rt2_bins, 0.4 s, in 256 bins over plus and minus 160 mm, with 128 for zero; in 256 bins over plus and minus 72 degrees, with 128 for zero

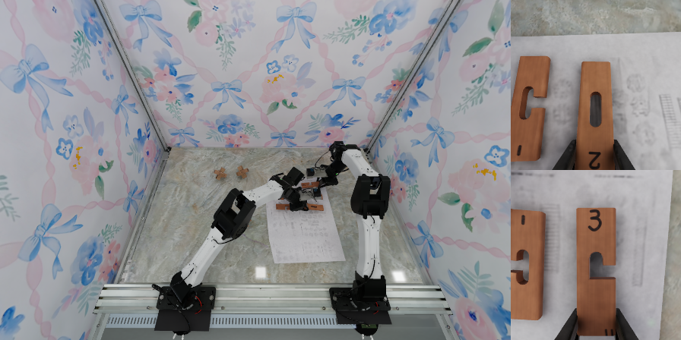R 485 -249 26, 0 33 -94, 100 7 3, 28. L 365 -168 17, -3 -66 -75, -100 3 1, 28. Camera -123 67 879, 63 0 -78, 0 -100 1

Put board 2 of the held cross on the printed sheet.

0 128 129 128 128 128 128 138 128 128 128 128 128 128 137
